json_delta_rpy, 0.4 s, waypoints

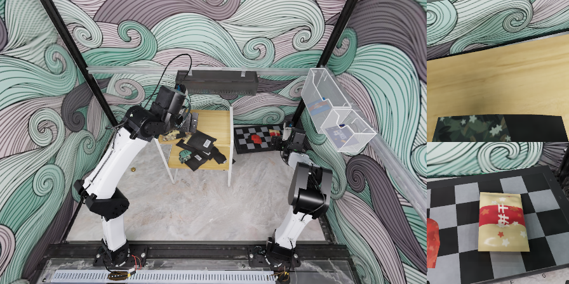R 508 -420 138, 85 -7 -52, -8 -100 -1, 84. L 385 48 401, 78 -19 -59, -25 -97 -2, 85. Camera -133 -61 873, 65 0 -76, 0 -100 0

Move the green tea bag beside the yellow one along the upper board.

{"right": {"position": {"x": 0.1, "y": 0.1, "z": 0.0}, "rotation": {"roll": -0.1, "pitch": 0.0, "yaw": 0.0}}, "left": {"position": {"x": 55.2, "y": -14.4, "z": -7.9}, "rotation": {"roll": -1.8, "pitch": -3.1, "yaw": -12.7}, "grip": 0.91}}
